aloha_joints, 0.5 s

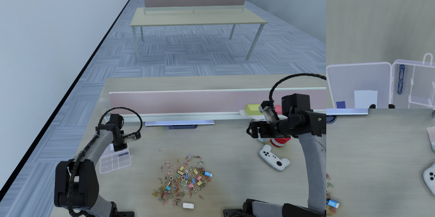R joints -13 76 98 -84 -6 -11, 272 -352 308, 48 0 -88, 0 -100 0, 93. L joints -2 92 67 -50 0 72, 341 297 97, 26 -1 -97, -93 -28 -25, 13. Camera -70 63 839, 68 0 -73, -2 -100 -2
[-0.039, 1.612, 1.172, -0.868, -0.002, 1.248, 0.14, -0.221, 1.334, 1.715, -1.466, -0.109, -0.195, 1.00]

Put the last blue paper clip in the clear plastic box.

[-0.043, 1.584, 1.159, -0.855, -0.007, 1.245, 0.13, -0.221, 1.334, 1.715, -1.466, -0.109, -0.195, 1.00]
